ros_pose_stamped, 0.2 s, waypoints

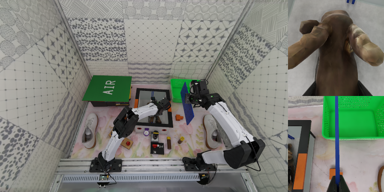R 361 -248 261, 65 -3 -76, -5 -100 -1, 5. L 375 -21 55, 49 8 -87, 17 -98 0, 52. Camera -132 80 886, 63 -2 -77, -1 -100 2
right_pose: {position: {x: 0.3607, y: -0.2479, z: 0.2606}, orientation: {x: 0.938, y: -0.027, z: 0.345, w: 0.005}}
right_gripper: {position: 0.0050}
left_pose: {position: {x: 0.3748, y: -0.0206, z: 0.0549}, orientation: {x: -0.962, y: -0.085, z: -0.258, w: 0.021}}
left_gripper: {position: 0.0519}

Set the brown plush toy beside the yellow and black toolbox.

right_pose: {position: {x: 0.3603, y: -0.2469, z: 0.2604}, orientation: {x: 0.938, y: -0.026, z: 0.345, w: 0.003}}
right_gripper: {position: 0.0000}
left_pose: {position: {x: 0.3743, y: -0.0208, z: 0.0974}, orientation: {x: -0.961, y: -0.086, z: -0.262, w: 0.020}}
left_gripper: {position: 0.0124}
